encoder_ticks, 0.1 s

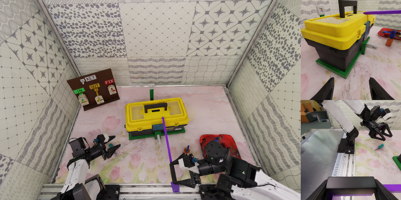R joints 57 31 33 -27 -36 -13, 39 -58 234, -10 93 -34, 99 8 -6, 71. L joints 28 56 16 -16 75 57, 217 232 131, 57 -80 -20, -81 -58 -1, 57. Camera -107 29 895, 62 2 -78, 0 -100 -2
2701,2405,2425,1745,1641,1901,71,2361,2680,2227,1862,2899,2692,57

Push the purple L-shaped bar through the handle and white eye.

2677,2413,2395,1876,1577,1942,30,2361,2680,2227,1862,2899,2692,58
